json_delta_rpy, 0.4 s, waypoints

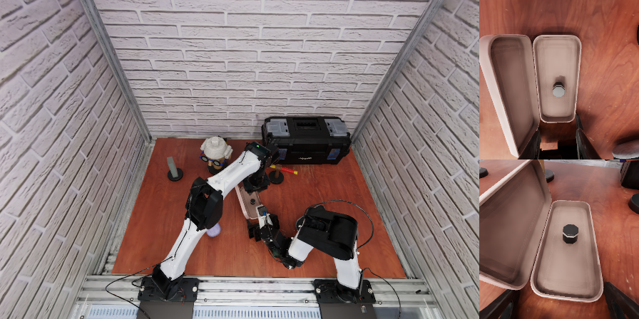R 271 -16 12, 84 35 -43, 38 -92 0, 87. L 346 3 110, 1 0 -100, 30 -96 0, 36. Camera -116 73 900, 62 -1 -78, 1 -100 2

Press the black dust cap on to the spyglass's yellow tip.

{"right": {"position": {"x": -0.5, "y": 3.0, "z": 0.0}, "rotation": {"roll": 0.5, "pitch": 0.0, "yaw": -1.1}, "grip": 0.97}, "left": {"position": {"x": 0.0, "y": -0.2, "z": -1.1}, "rotation": {"roll": 0.1, "pitch": 0.1, "yaw": 0.0}, "grip": 0.39}}
